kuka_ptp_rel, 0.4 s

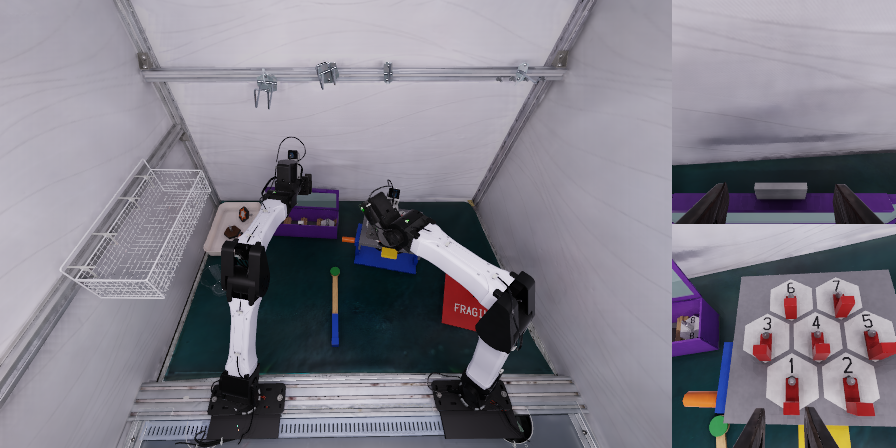R joints 40 103 101 -52 32 42, 406 -89 254, 71 -10 -69, -23 -97 -10, 25. L joints -11 131 121 -14 -6 -2, 654 191 245, 91 -9 -40, -9 -100 0, 61. Camera -133 64 887, 66 -1 -75, -2 -100 0

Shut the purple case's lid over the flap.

R: GRIP(24.9)
L: PTP_REL {A1 0.13, A2 1.48, A3 2.52, A4 -0.96, A5 0.24, A6 -0.17}
L: GRIP(61.9)
